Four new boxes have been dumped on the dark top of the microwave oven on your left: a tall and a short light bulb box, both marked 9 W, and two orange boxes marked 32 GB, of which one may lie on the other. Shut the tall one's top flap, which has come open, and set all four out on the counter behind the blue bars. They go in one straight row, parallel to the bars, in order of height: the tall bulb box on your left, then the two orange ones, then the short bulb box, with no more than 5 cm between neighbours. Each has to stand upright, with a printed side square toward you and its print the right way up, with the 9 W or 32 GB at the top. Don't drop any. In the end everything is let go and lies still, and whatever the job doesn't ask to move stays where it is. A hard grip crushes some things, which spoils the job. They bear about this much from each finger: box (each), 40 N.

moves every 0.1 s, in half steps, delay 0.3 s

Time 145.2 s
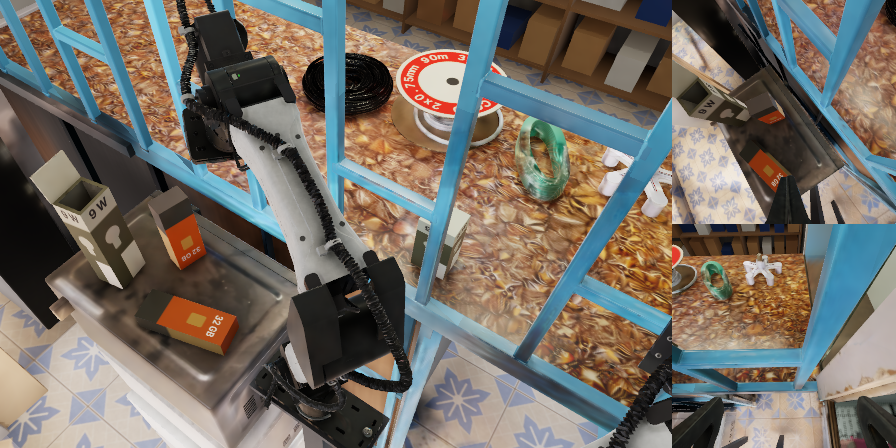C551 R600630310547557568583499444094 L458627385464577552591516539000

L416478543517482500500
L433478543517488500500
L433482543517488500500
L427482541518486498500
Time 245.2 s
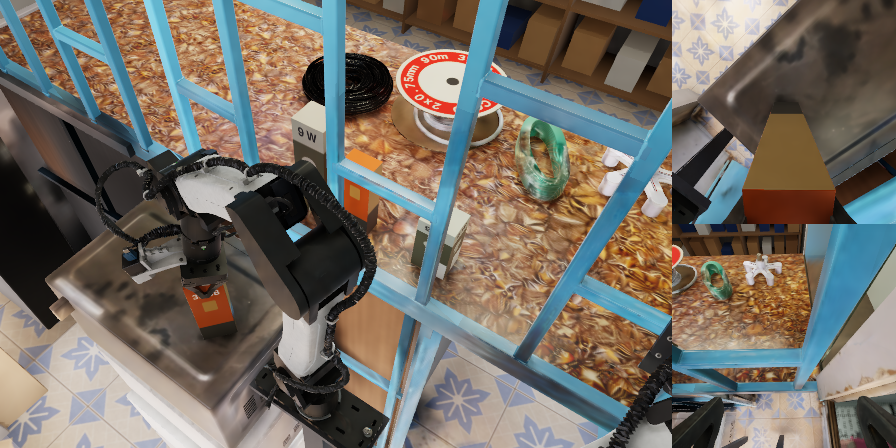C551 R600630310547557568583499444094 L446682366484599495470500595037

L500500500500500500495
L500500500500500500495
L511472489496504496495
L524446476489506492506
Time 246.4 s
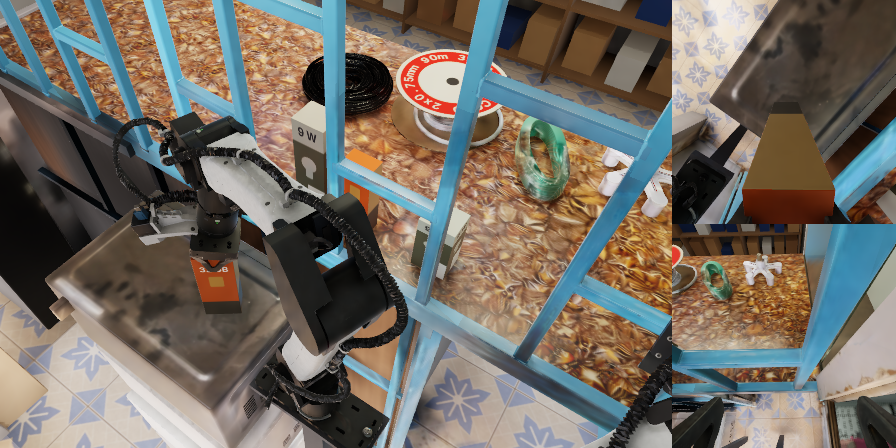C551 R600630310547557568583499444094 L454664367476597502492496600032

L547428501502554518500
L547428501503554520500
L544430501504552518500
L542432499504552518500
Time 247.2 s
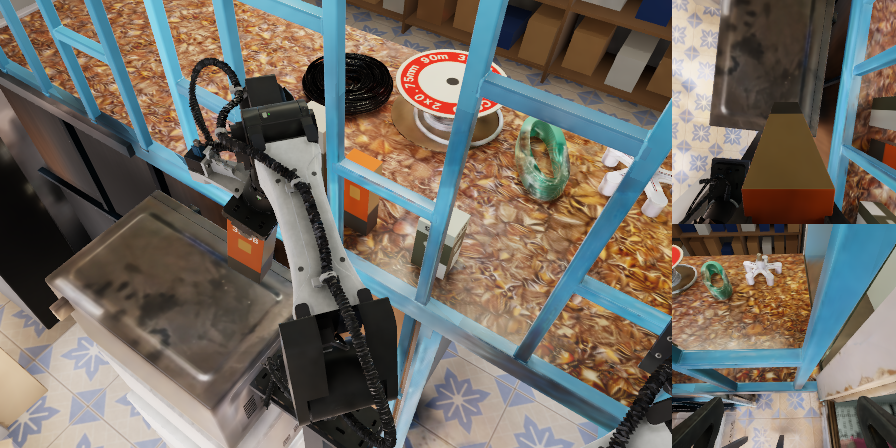C551 R600630310547557568583499444094 L470646368468592523542492590032

L541432498509554520500
L540434497510552518500
L542434497513552515500
L542434497514550514500
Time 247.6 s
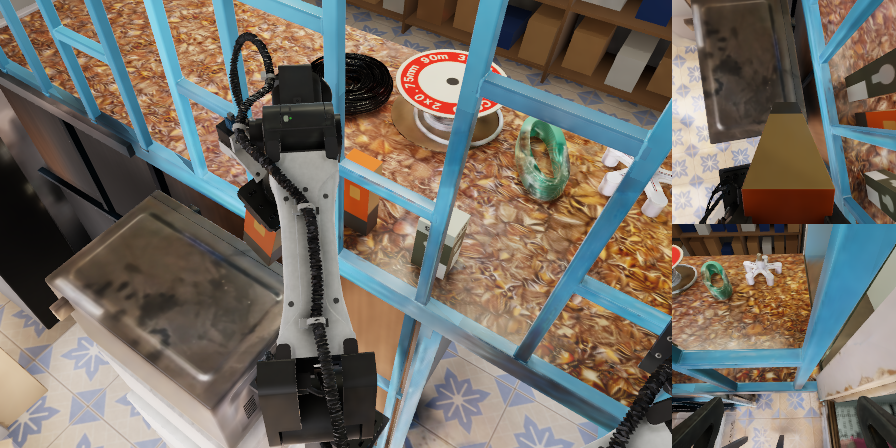C551 R600630310547557568583499444094 L478637367469587538569492572032

L544432492517550511500
L545432491517550508500
L541430487518546504500
L541428484518546501500
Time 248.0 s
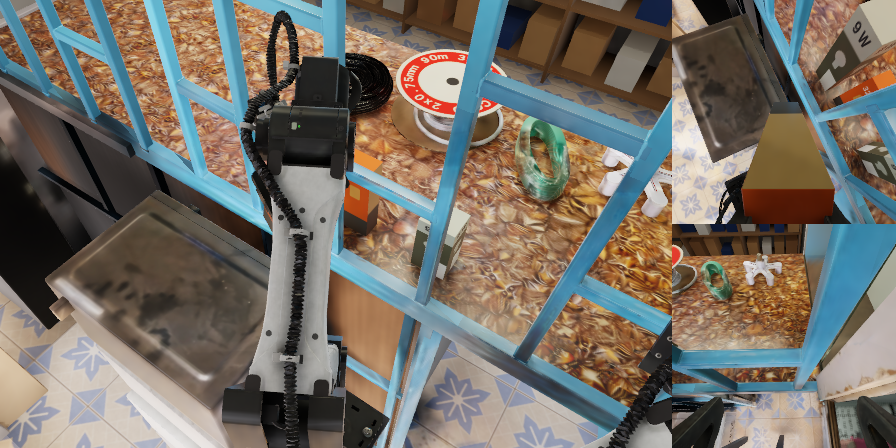C551 R600630310547557568583499444094 L485629366476582551585493552032

L532446490514534500500
L524466495510524498500
L518484501504516499500
L514486505504512499500
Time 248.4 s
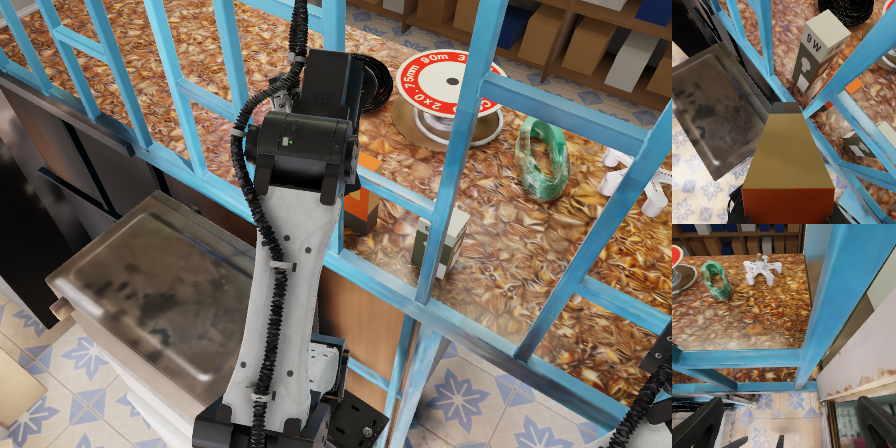C551 R600630310547557568583499444094 L489621363484577562593492535033

L513486507506510497500
L513484507506510497500
L513484507506508497500
L509486508506506497500
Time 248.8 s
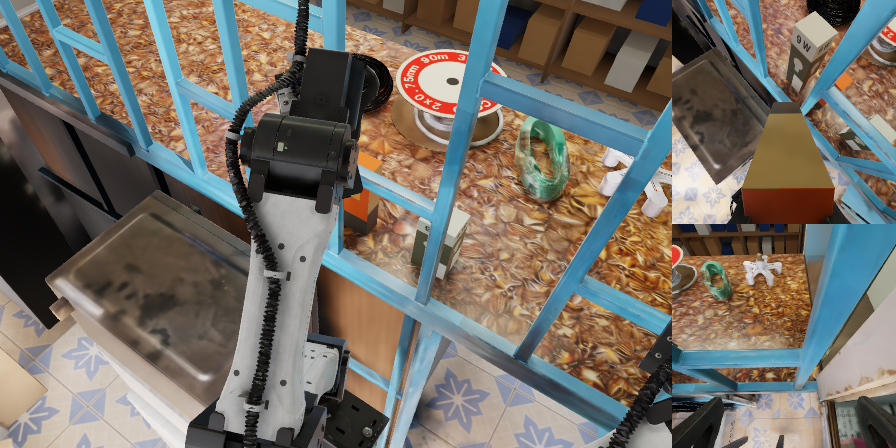C551 R600630310547557568583499444094 L490618361487576564595492529033

L506492508
L503496508
L502496507
L499496507
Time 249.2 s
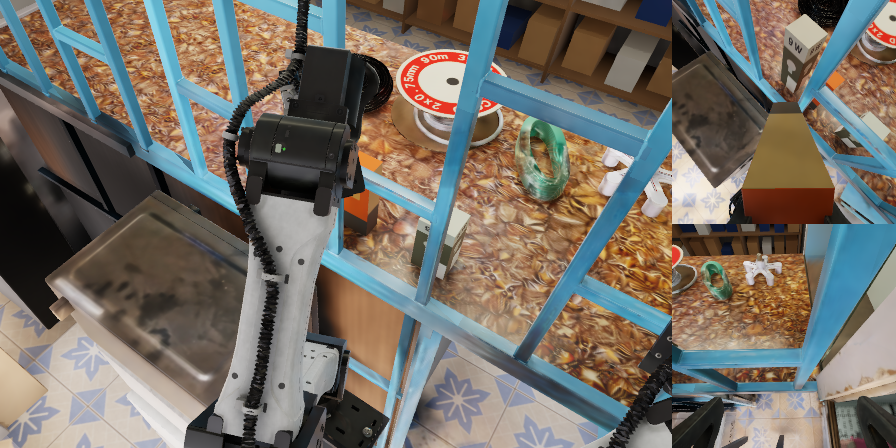C551 R600630310547557568583499444094 L492617361491575565597491524033

L499496507
L499496507
L499496507
L499498504
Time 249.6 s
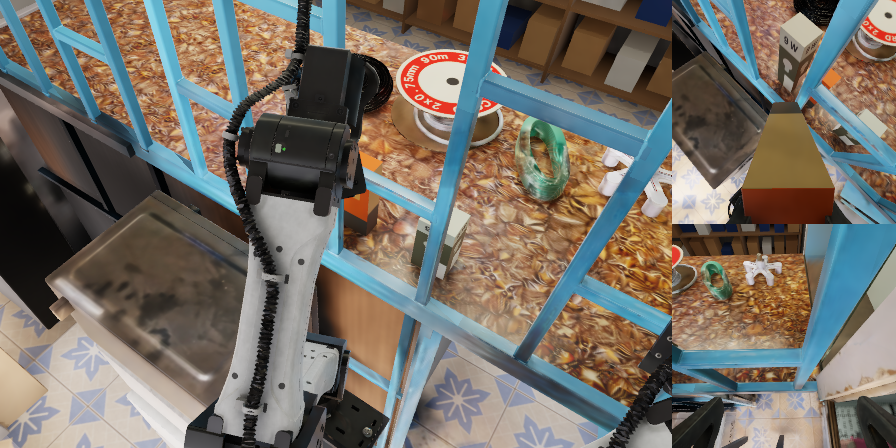C551 R600630310547557568583499444094 L492617361492575565597490522033

hold
hold
hold
hold
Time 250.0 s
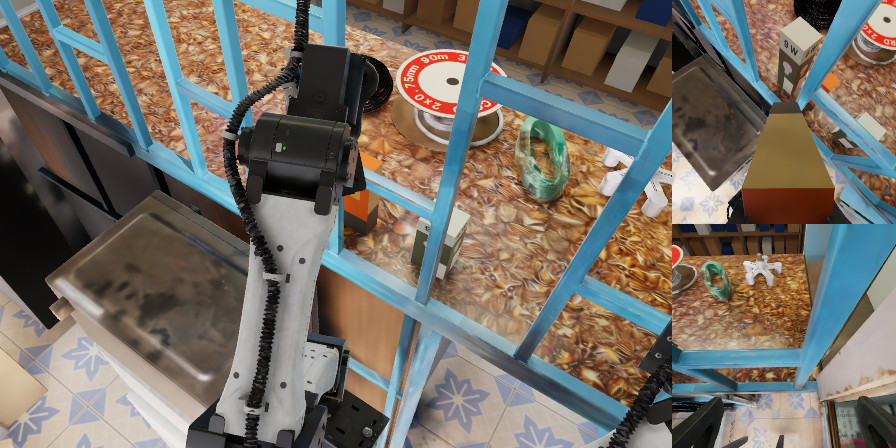C551 R600630310547557568583499444094 L492616362492575566597490523033

L520490488500514494500
L539480477501530487500
L559464485505538480500
L571460491507540476500
L575448512508540477500
L574438530510538481500
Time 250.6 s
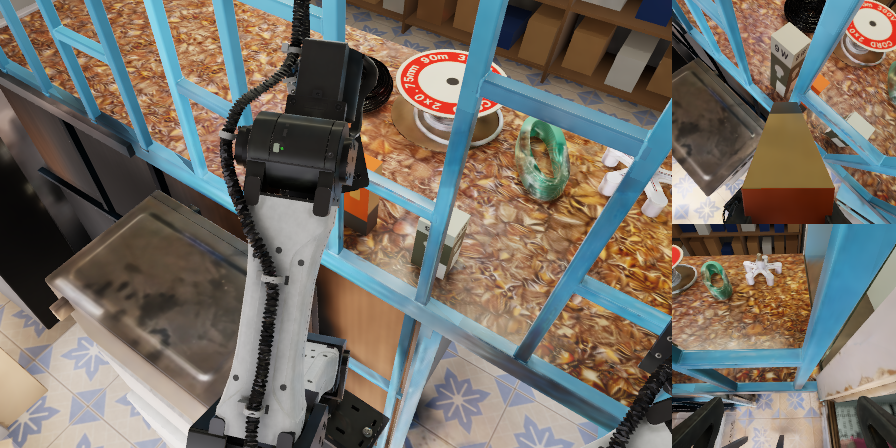C551 R600630310547557568583499444094 L494614362496573568597487519033

L569450553506532491500
L562466569503526500500
L555480573500520506500
L548496574496512507500
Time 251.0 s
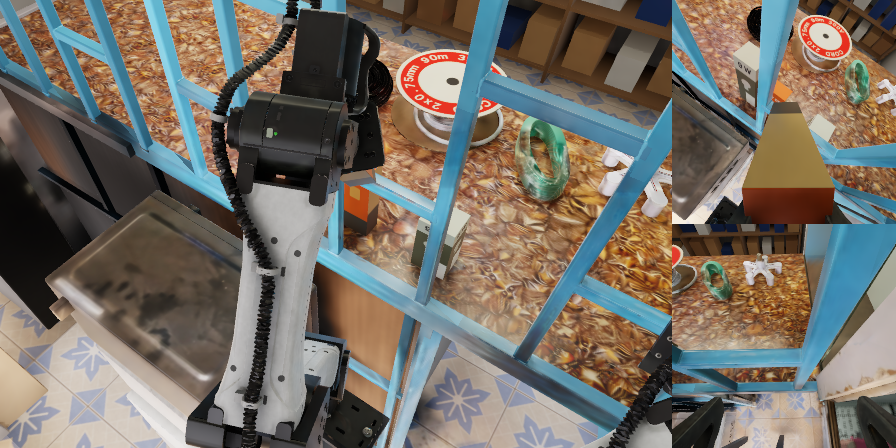C551 R600630310547557568583499444094 L502604364516567572597476501033

L543508573493506507500
L538518570490502507500
L523512548494498506500
L520514545493492502500
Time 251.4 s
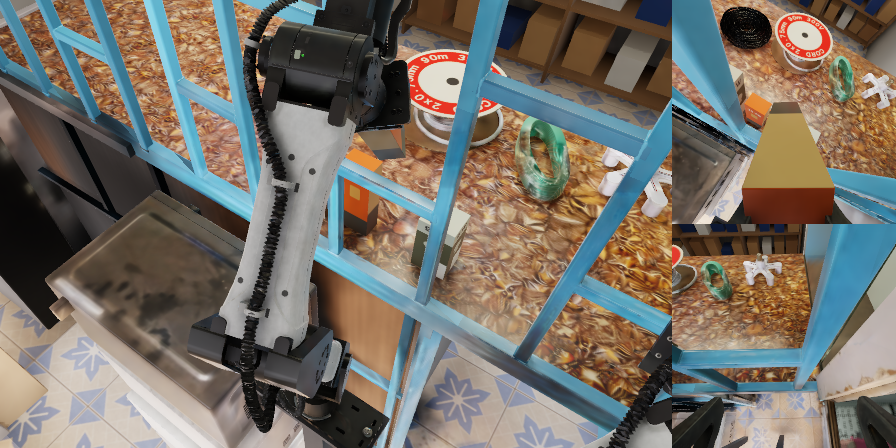C551 R600630310547557568583499444094 L511602377523570567597477491033

L519518546491488497500
L525528561486484497500
L520528548487486499500
L523534545486482497500
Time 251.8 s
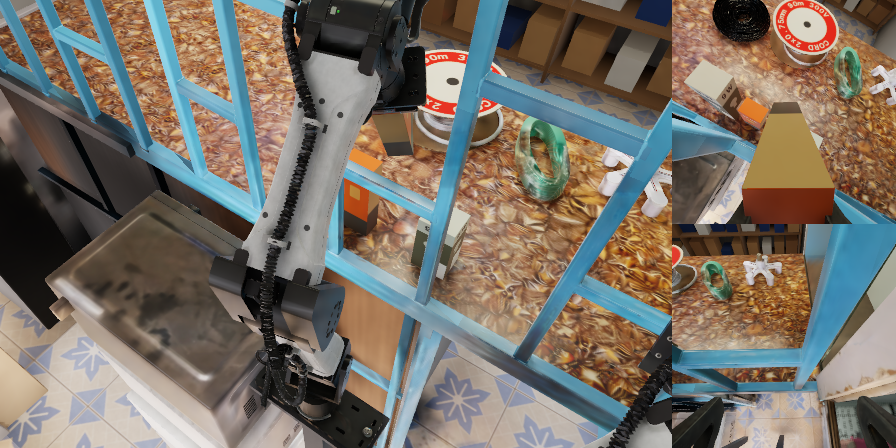C551 R600630310547557568583499444094 L516606387520576562598480492033

L527534541486478495500
L533540549483474492500
L525532538487480493500
L520542537484478493500
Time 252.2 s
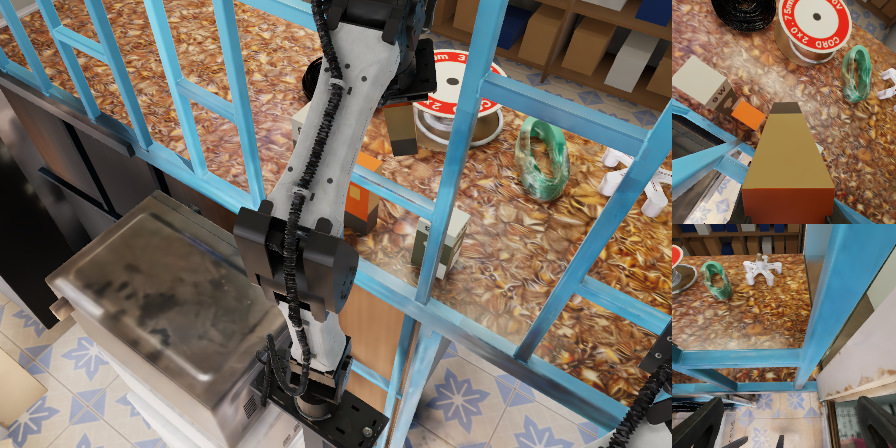C551 R600630310547557568583499444094 L520611396517581556598479501033

L519544535482474493500
L519548538482472493500
L522562544476468493500
L519570538474462495500
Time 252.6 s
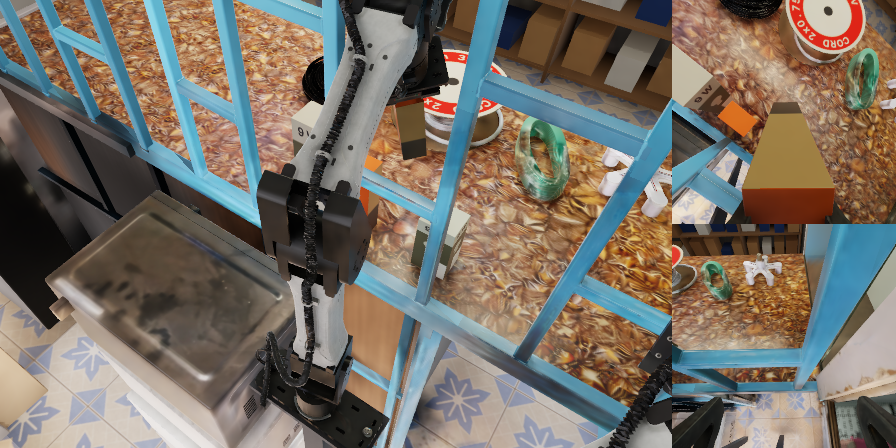C551 R600630310547557568583499444094 L524618404514585551596477512033

L513552527480468495500
L512558522479464496500
L514562522477460495500
L510550515482466496500
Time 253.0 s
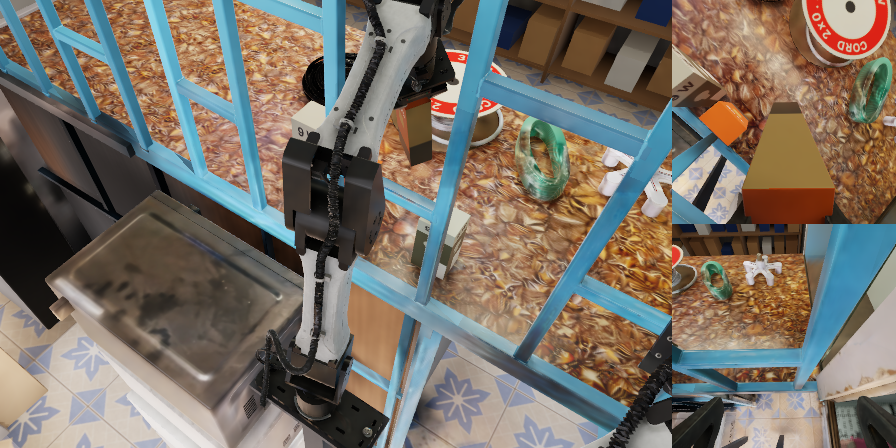C551 R600630310547557568583499444094 L528627413511590543593475528033

L511562511477464497500
L511568511477460497500
L513578510476452499500
L513588507472448500500
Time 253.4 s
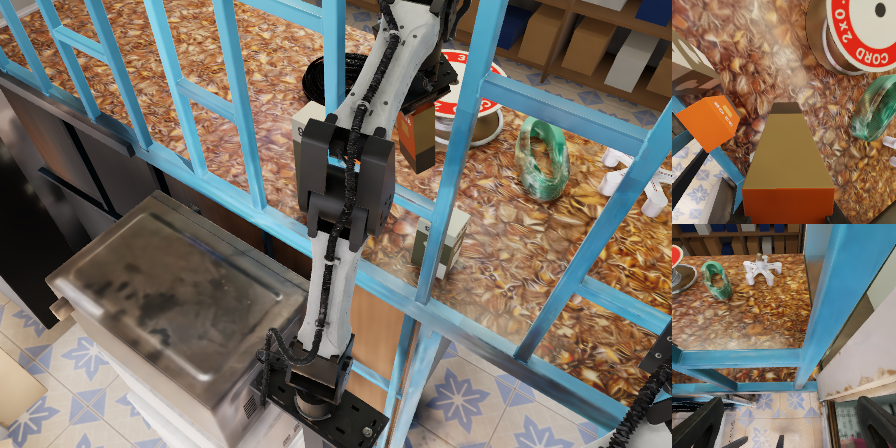C551 R600630310547557568583499444094 L530635419508593536586475545033

L507586493475446503500
L501580482476446507500
L489566448479452513500
L478566417476458519500
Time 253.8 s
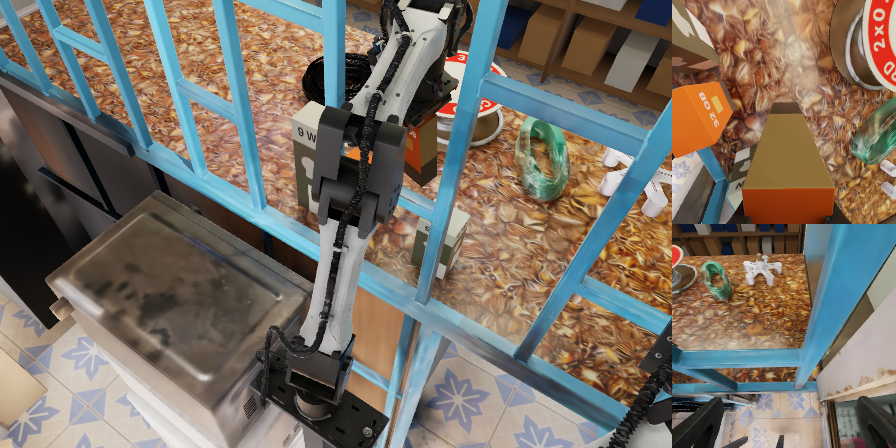C551 R600630310547557568583499444094 L533646423504596528574478564033

L475552417478470520500
L465518416486480517500
L459488424496488513500
L454486419495492514500
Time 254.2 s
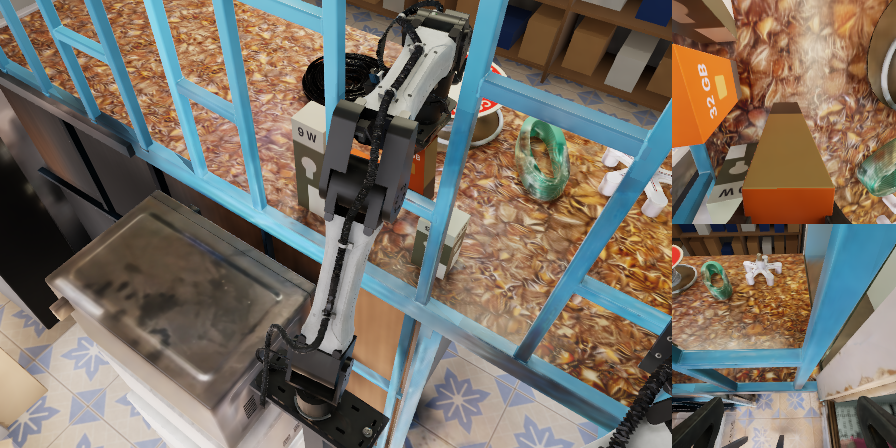C551 R600630310547557568583499444094 L534656422497598520560485578033

L462488433493496513500
L470504442490496513500
L474518449490498513500
L474524449490498513500
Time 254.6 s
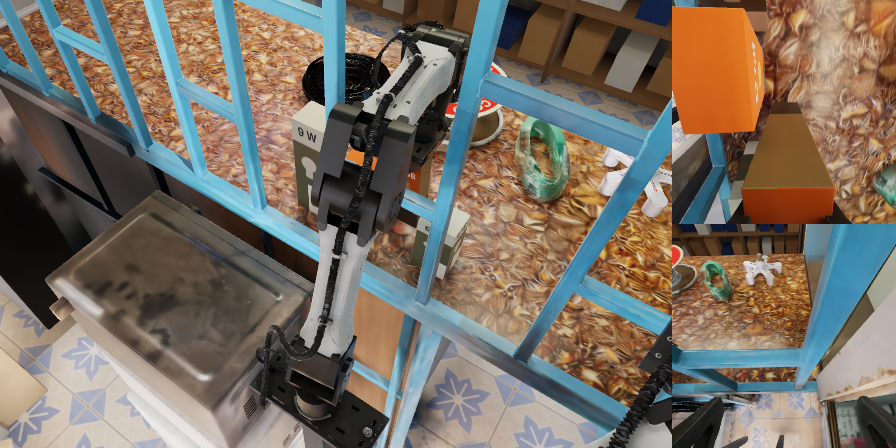C551 R600630310547557568583499444094 L532660414493598516555491583033

L475516454492498511500
L480502461496498510500
L480500461496498510500
L478502459493500510500
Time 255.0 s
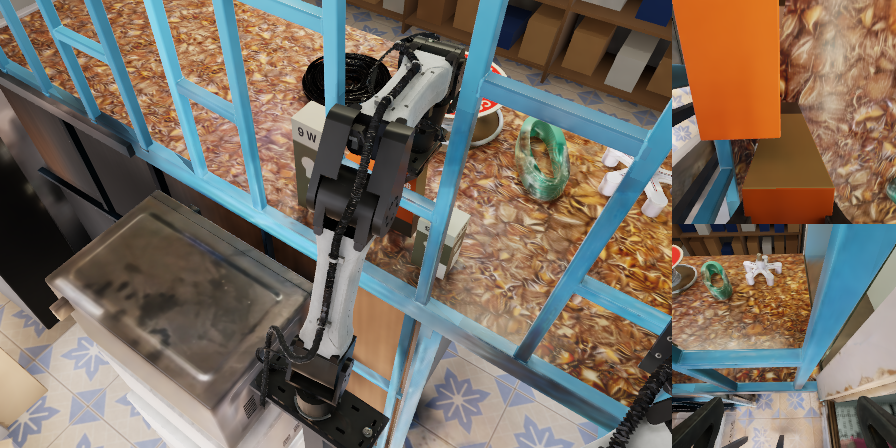C551 R600630310547557568583499444094 L530664411491599514554493584033

L477508455490500513500
L477510455489500511500
L477506455489500511500
L480500458492500511500
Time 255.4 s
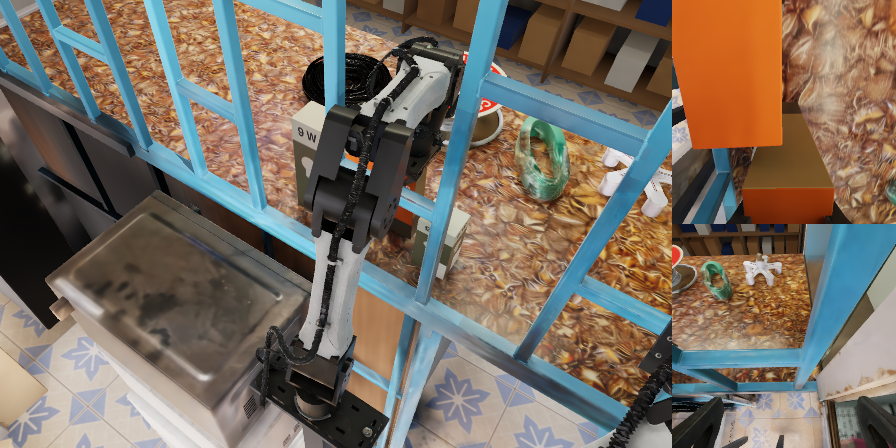C551 R600630310547557568583499444094 L530665411491598516554491584033

L481494459492500511500
L480494458492500511500
L480494458492500511500
L480494458492500511500
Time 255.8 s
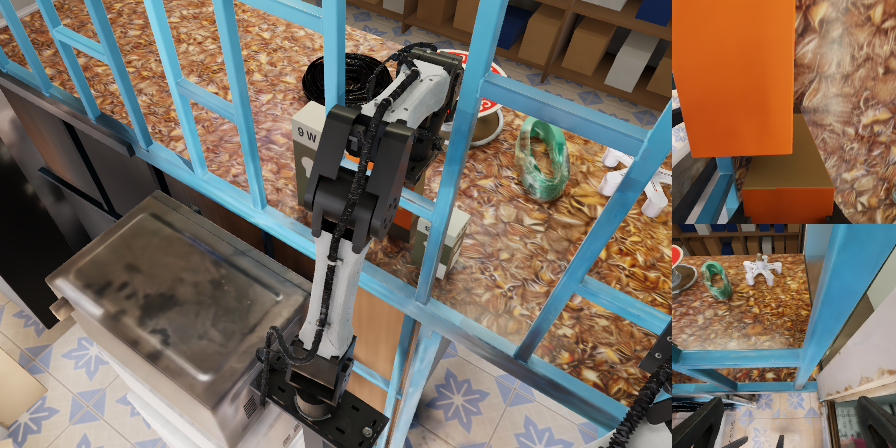C551 R600630310547557568583499444094 L529667410491599514554493584033

L481494462490500510500
L483496469492498509500
L484502473490498507500
L487504479492498506500
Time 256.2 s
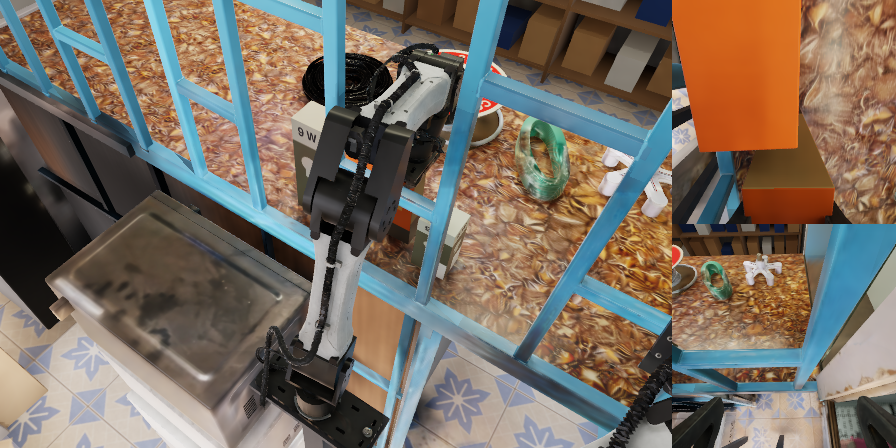C551 R600630310547557568583499444094 L529666409490598515555493583033

L493502487494500503500
L497500494
hold
hold
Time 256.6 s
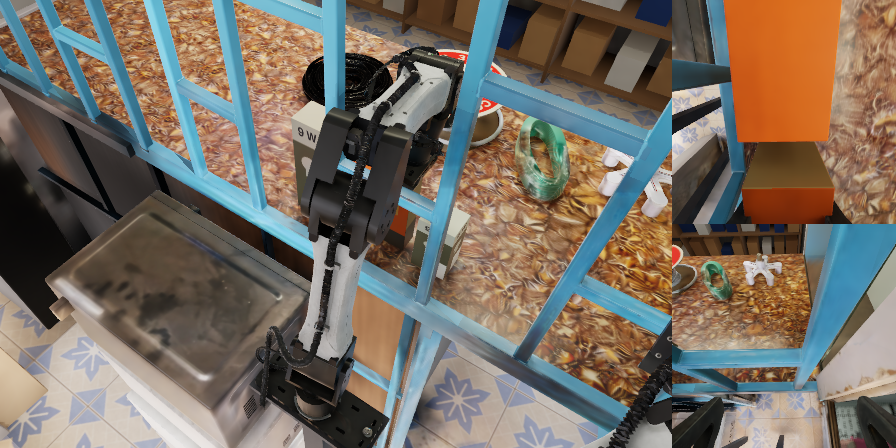C551 R600630310547557568583499444094 L527666406487598512554497584033

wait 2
L503506503497500500500
L504512504
L503514506496500501500
L504518507
L504516507496500501525
L504516507496500501525
L504516507496500501516
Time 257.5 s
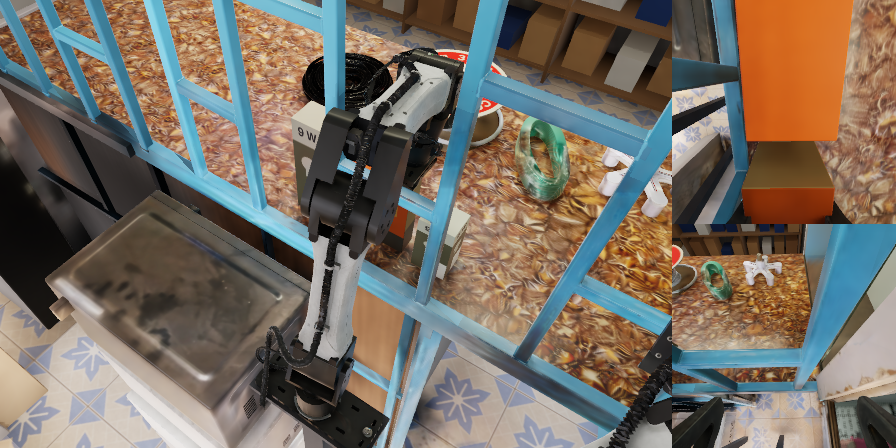C551 R600630310547557568583499444094 L527666405486598511554498584033

L504516507
L504516507
L504516507
L497500500493502502500
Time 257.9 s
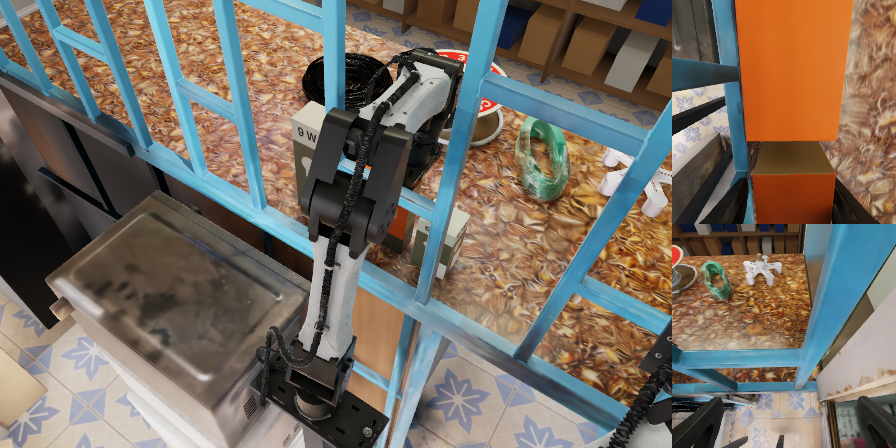C551 R600630310547557568583499444094 L527666405486598511554498584057

L489480494492502503500
L480452497496504501500
L475436500499508501500
L479426510506522500500
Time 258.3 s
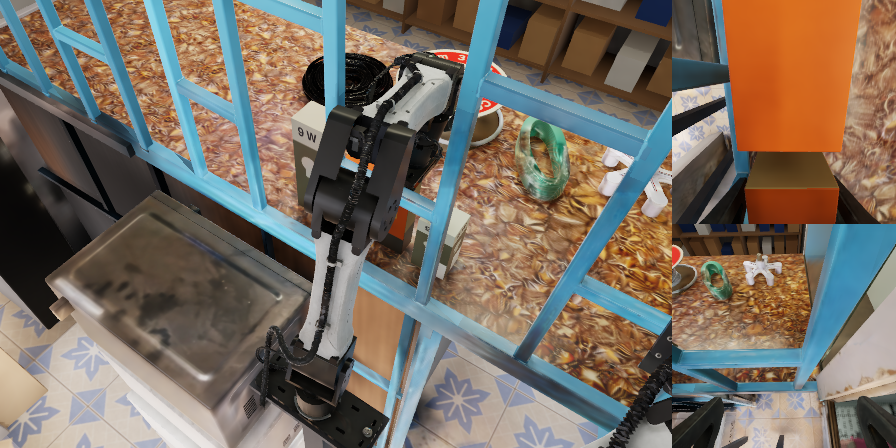C551 R600630310547557568583499444094 L527667405485598509554501584057

L482416519511532500500
L488424521517544500500
L493430521521550501500
L492440511520554503500
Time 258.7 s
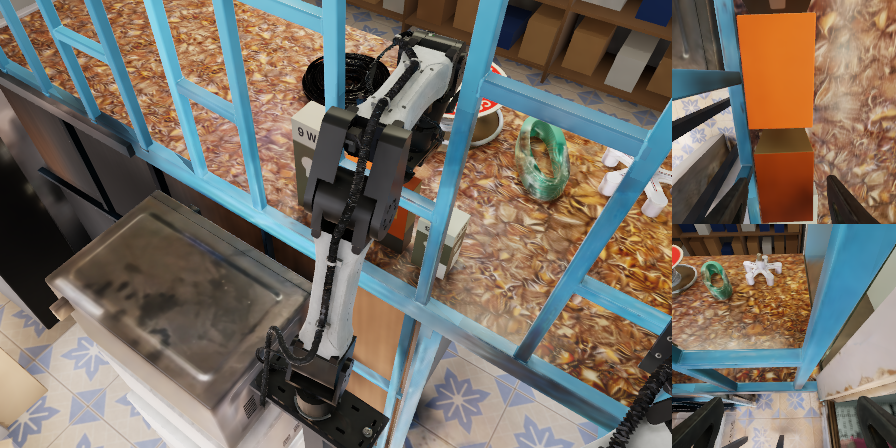C551 R600630310547557568583499444094 L527660407486598511557499582057

L494436511524558501500
L496436510527560501500
L496440510527560501500
L497448509527560501500
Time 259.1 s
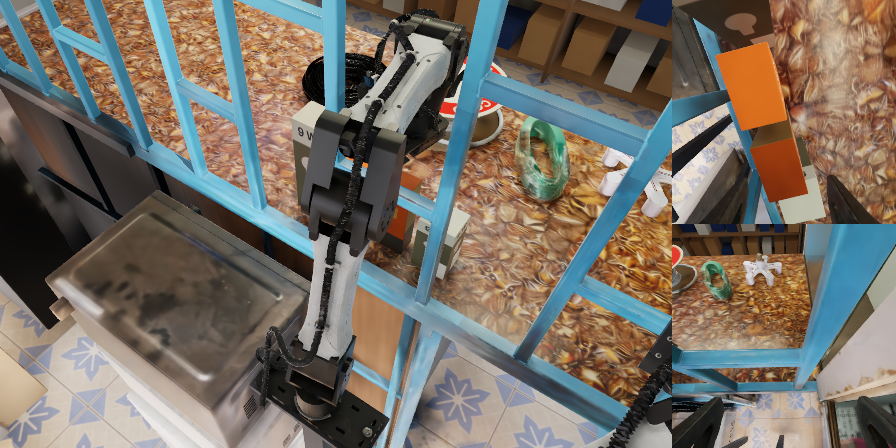C551 R600630310547557568583499444094 L526652408488598518575497566057

L500454511525560503500
L502456510525562503500
L504454510527562501500
L506454508525562500500
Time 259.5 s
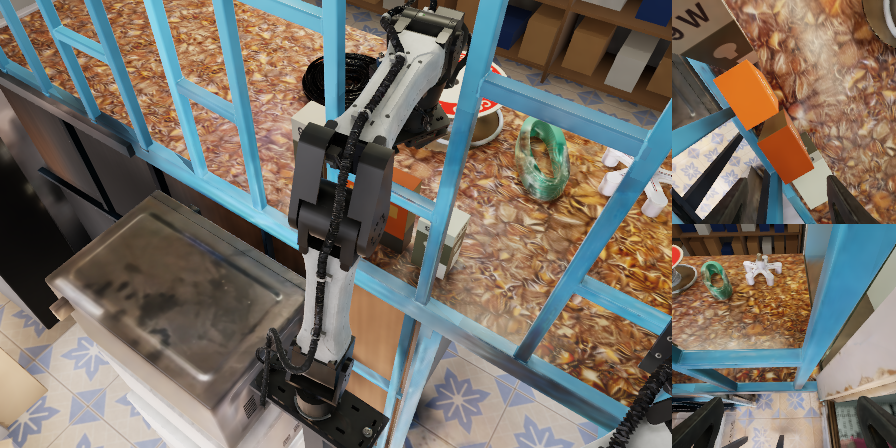C551 R600630310547557568583499444094 L525646406492596527589495545057

L507452507525562500500
L507452504527562501500
L507454498525562503500
L504454487526560505500
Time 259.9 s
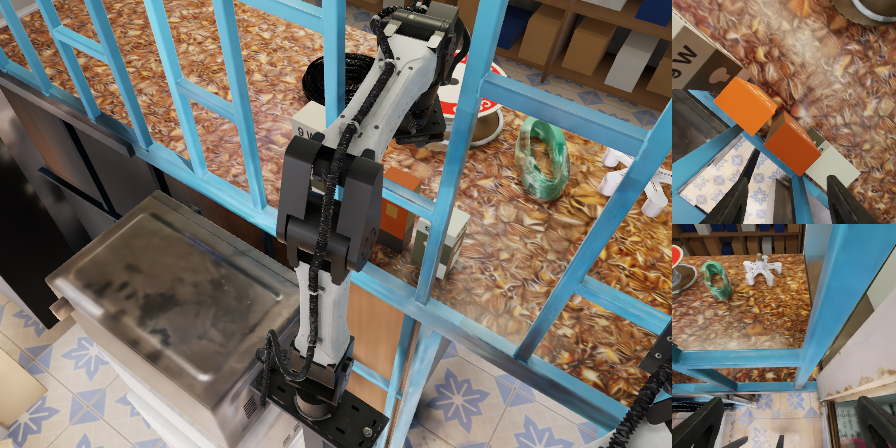C551 R600630310547557568583499444094 L524642405497594534599497515057

L500454477526560508500
L490456459521552507500
L484454445520546505500
L481458439517540503500
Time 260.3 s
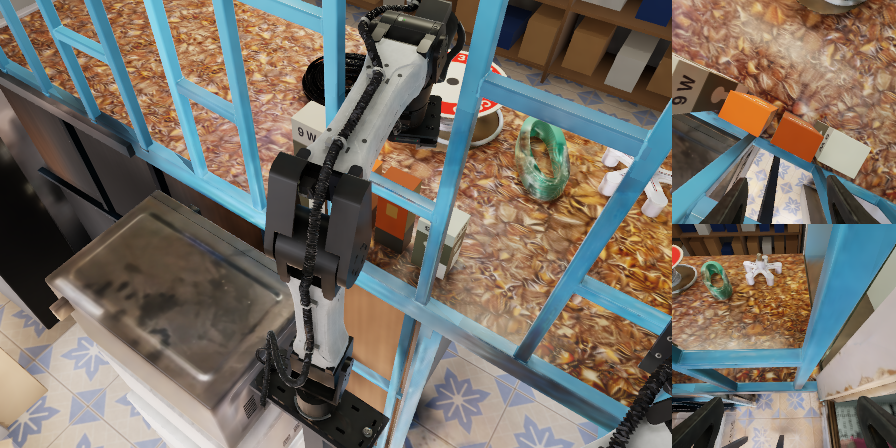C551 R600630310547557568583499444094 L523638402502592539600502491057

L472466428513530498500
L468472424510522496500
L464476420507516493500
L475480437506514491500
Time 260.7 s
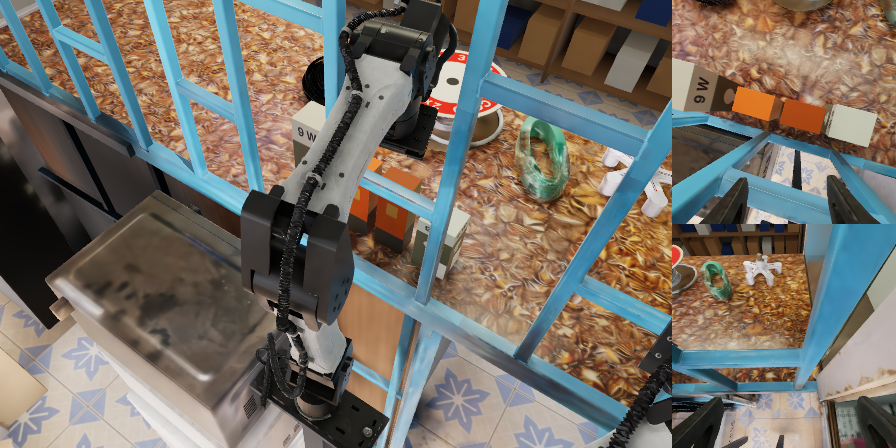C551 R600630310547557568583499444094 L518632393505589545594510469057

L477476438508510489537
L474474438513506484537
L469470434515502481520
L478450428524500476500
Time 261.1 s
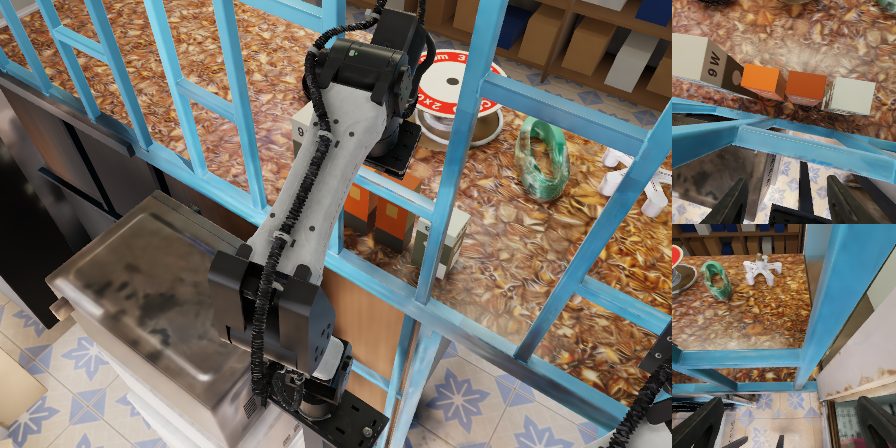C551 R600630310547557568583499444094 L511628382508588547593511464065

L492436428529502473500
L501434436531504474500
L504432445531504474500
L508444469527504478500
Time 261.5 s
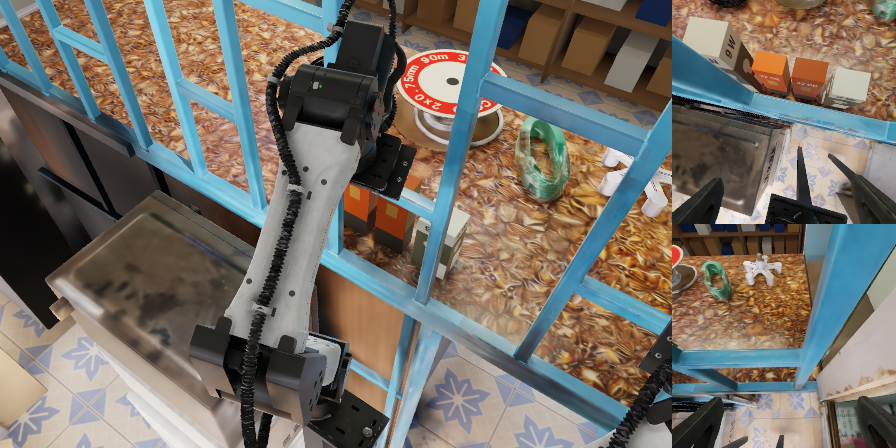C551 R600630310547557568583499444094 L505624373511584553594508467093

L511460486520504483500
L514476500513504487500
L514478503511504489500
L513478504511504489500
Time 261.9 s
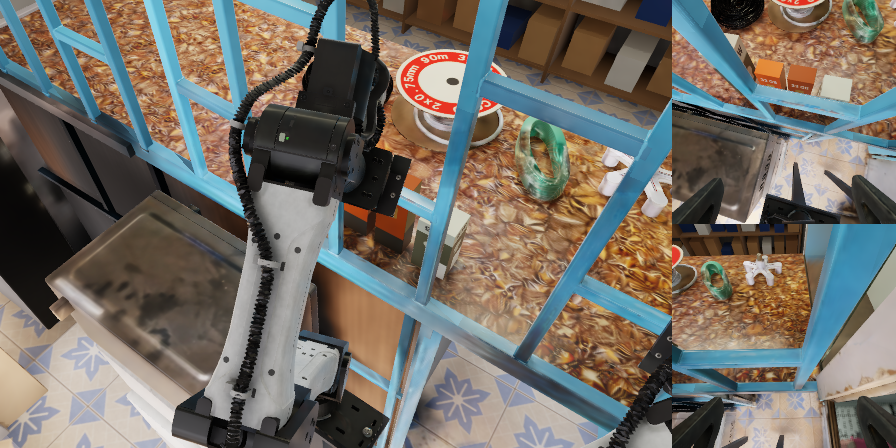C551 R600630310547557568583499444094 L503617362517576563595505468093

L513476504513504487500
L511476506513502490500
L510478504513502493500
L509480508511502494500
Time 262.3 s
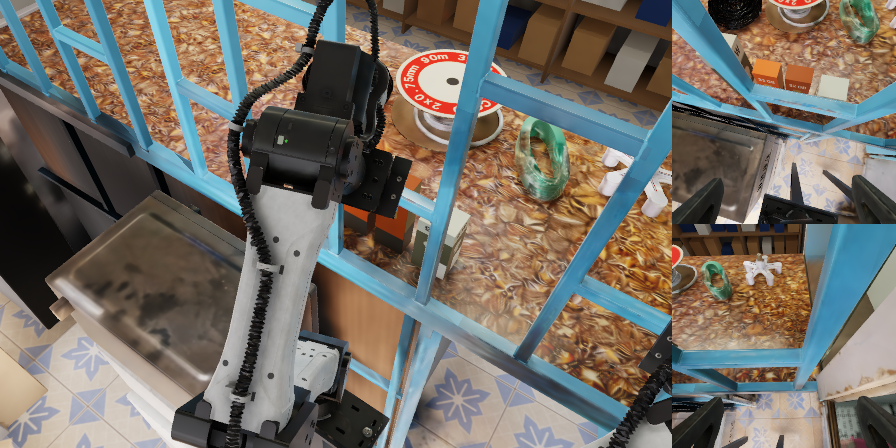C551 R600630310547557568583499444094 L504617361519576562595503468093

L506484508508502497500
L504490507506500497500
L501494504
hold
